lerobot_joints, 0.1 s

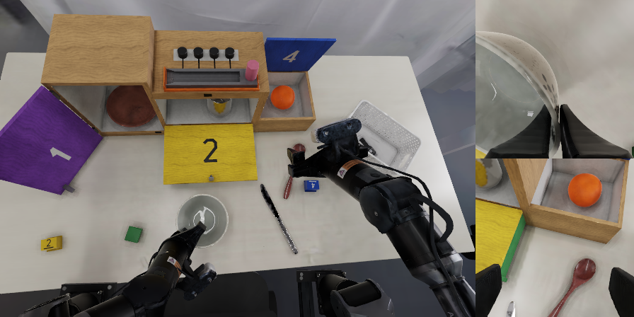R joints 13 70 -47 3 31 -4, 322 -223 209, 62 15 -77, 24 -97 0, 86. L joints -74 85 -34 41 35 32, 151 68 76, 44 -14 -89, -57 72 -39, 5. Camera 150 -6 707, 29 -10 -95, -5 -99 9
{"right_j1.pos": 13.2, "right_j2.pos": 70.4, "right_j3.pos": -46.6, "right_j4.pos": 3.4, "right_j5.pos": 31.0, "right_j6.pos": -3.9, "right_grip.pos": 86, "left_j1.pos": -74.1, "left_j2.pos": 84.5, "left_j3.pos": -33.7, "left_j4.pos": 40.9, "left_j5.pos": 34.9, "left_j6.pos": 32.0, "left_grip.pos": 5}

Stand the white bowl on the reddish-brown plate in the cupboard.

{"right_j1.pos": 13.2, "right_j2.pos": 70.4, "right_j3.pos": -46.6, "right_j4.pos": 3.4, "right_j5.pos": 31.0, "right_j6.pos": -3.9, "right_grip.pos": 86, "left_j1.pos": -68.2, "left_j2.pos": 75.6, "left_j3.pos": -33.4, "left_j4.pos": 36.4, "left_j5.pos": 38.8, "left_j6.pos": 42.6, "left_grip.pos": 0}
